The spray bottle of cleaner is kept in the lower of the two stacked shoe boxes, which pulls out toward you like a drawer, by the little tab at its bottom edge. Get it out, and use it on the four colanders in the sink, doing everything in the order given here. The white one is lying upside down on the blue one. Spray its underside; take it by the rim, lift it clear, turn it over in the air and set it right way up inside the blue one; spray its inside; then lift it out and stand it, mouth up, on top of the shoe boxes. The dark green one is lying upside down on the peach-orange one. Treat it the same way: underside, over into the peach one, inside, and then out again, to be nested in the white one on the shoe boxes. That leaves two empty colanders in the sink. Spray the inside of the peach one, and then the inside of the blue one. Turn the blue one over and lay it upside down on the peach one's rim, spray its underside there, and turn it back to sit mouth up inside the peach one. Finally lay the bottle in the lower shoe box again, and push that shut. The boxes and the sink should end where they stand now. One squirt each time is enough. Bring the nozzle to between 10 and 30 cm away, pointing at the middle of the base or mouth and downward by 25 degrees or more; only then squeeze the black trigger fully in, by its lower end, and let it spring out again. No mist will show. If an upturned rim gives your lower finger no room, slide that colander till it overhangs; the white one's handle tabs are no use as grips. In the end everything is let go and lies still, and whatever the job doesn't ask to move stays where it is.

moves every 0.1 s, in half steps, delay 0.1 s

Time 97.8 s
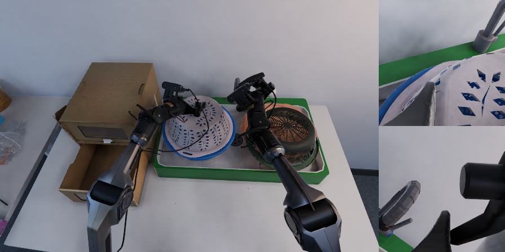C552 R545641405511512599568427501067 L487660404556546568582477448099

L471464515489508469500
L493468517498506478500
L520478520503502486500
L536484523505500490500
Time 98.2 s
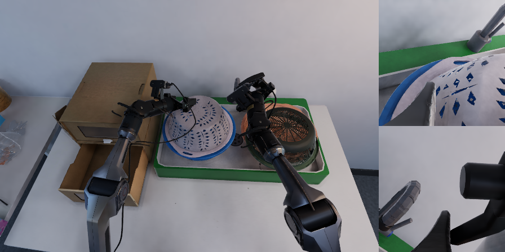C552 R545641405511512599568427501067 L482662407564545562577463448099

L530478515507498491500
L531476509507498491500
L529472507507498493500
L524464500509496493500
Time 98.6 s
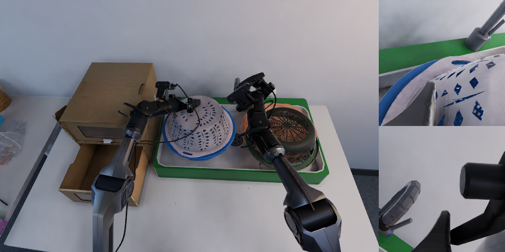C552 R545641405511512599568427501067 L487665409565545561576462447099

L519460490509494493500
L513458489509494493500
L511456487509496493500
L511456487509496493500
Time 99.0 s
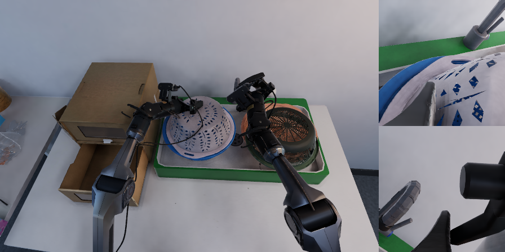C552 R545641405511512599568427501067 L488666407565545561576462447099

L509456485509496493500
L509456489509496493500
L509454489509496493500
L509454487509496493500
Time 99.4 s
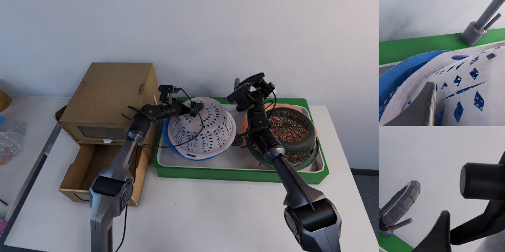C552 R545641405511512599568427501067 L489667405565546561576462447099

L509452489509496493500
L508452495509496491500
L506452499509496491500
L506452501509496493500
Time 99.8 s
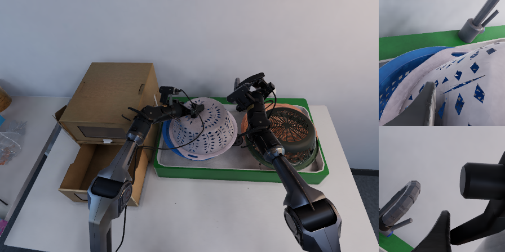C552 R545641405511512599568427501067 L489667403565546561576462447099

L504452502509494493500
L504452502509494493500
L502456502509496493500
L500470502506496495500
